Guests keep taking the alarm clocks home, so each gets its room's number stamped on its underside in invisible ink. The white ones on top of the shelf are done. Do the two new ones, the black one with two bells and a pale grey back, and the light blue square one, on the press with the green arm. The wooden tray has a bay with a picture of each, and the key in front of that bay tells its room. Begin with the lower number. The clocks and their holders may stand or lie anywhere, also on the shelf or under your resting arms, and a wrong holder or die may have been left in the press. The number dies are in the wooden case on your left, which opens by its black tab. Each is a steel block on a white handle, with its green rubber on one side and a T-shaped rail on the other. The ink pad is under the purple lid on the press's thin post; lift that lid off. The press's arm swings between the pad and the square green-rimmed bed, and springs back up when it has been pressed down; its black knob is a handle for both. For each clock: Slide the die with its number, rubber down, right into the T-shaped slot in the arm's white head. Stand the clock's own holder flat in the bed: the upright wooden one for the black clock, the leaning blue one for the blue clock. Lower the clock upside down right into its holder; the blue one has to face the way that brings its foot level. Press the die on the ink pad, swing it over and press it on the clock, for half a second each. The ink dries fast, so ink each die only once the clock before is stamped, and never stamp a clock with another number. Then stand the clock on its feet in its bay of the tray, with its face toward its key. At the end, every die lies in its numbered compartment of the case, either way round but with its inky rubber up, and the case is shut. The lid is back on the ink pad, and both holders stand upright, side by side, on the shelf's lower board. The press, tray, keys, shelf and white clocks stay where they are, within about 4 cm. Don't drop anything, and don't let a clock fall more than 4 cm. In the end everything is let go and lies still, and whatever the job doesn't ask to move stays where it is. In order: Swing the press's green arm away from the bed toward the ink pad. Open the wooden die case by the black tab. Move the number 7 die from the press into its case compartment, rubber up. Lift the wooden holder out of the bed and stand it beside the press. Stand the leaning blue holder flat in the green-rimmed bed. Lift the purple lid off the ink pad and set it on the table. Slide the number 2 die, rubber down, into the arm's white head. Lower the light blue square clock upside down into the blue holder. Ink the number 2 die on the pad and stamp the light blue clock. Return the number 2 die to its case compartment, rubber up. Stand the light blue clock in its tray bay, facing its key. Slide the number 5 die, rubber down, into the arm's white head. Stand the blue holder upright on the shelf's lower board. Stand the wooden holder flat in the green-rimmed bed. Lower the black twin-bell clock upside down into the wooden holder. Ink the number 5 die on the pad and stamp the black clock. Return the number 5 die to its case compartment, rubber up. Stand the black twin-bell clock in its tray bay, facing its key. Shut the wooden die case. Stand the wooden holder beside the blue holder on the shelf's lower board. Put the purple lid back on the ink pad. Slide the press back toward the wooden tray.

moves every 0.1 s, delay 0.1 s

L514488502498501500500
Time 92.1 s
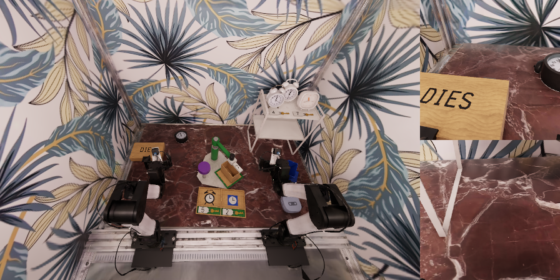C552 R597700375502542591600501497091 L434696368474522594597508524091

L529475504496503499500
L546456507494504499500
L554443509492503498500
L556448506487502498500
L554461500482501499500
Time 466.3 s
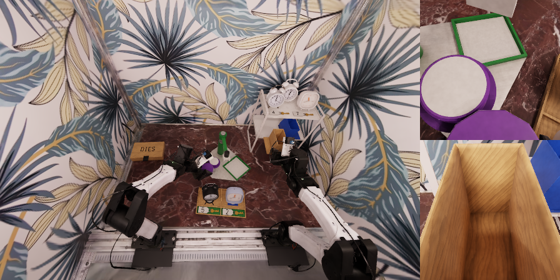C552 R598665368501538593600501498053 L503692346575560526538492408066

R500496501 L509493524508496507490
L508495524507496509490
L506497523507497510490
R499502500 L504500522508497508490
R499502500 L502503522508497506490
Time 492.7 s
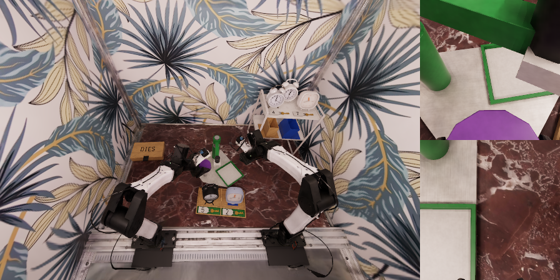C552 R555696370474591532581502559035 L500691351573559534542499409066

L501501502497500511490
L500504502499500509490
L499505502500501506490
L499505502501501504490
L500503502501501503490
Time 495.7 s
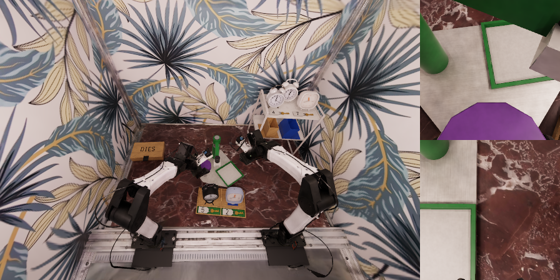C552 R555696370474591532581502559035 L499695351566569531542500409076

L502493502502501498510
L502494502
L501496501
L500497501
L491491496
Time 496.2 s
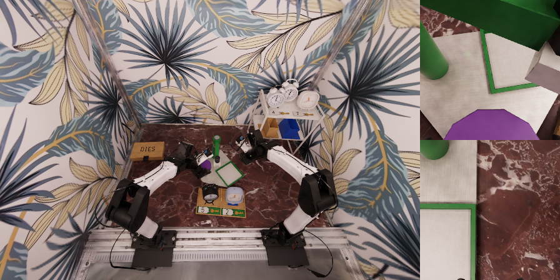C552 R555696370474591532581502559035 L500693352567567531541501409085

L483483492
L472473486
L464470481
L467476480496500502500
L473484478494501502500
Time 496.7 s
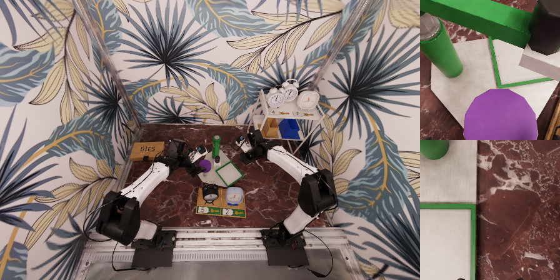C552 R555696370474591532581502559035 L490679349568563537543506410085

L484498481493502502500
L491508485492502502500
L496512489493501502500
L497510492494500502500
L498509494495500502500
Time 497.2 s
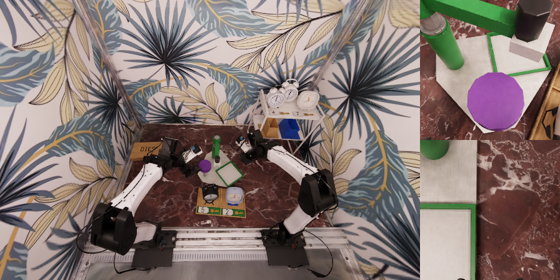C552 R555696370474591532581502559035 L487677346568565534541504409085

L498509495495500501500
L498507496496500501500
L499506498497500501500
L499505499
L499504500
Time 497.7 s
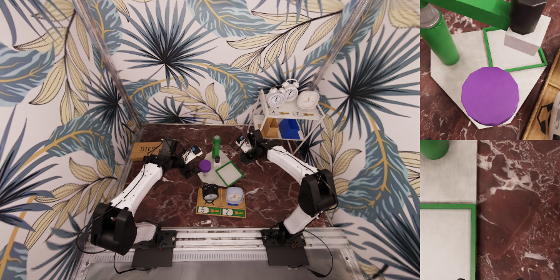C552 R555696370474591532581502559035 L487678345568566532541502409085

L499503501
L500502501
hold
hold
hold
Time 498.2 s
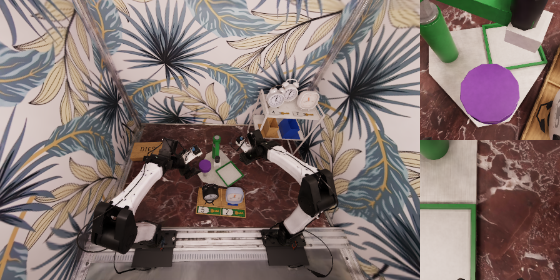C552 R555696370474591532581502559035 L487679345567567531541501409085

hold
hold
hold
hold
hold
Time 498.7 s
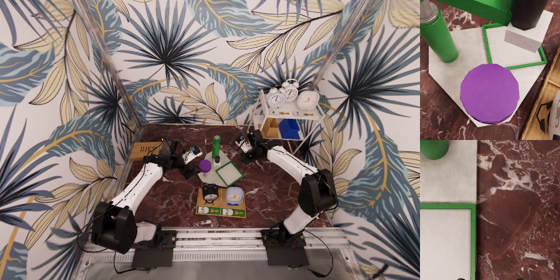C552 R555696370474591532581502559035 L487679345567567531541501409085

hold
hold
hold
hold
hold
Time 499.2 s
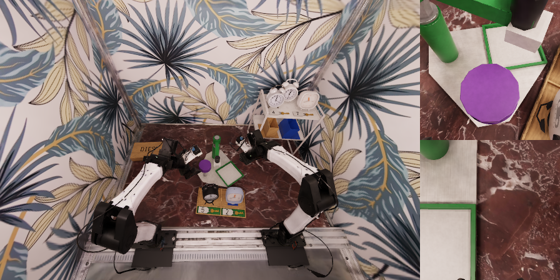C552 R555696370474591532581502559035 L487679345567567531541501409085

done
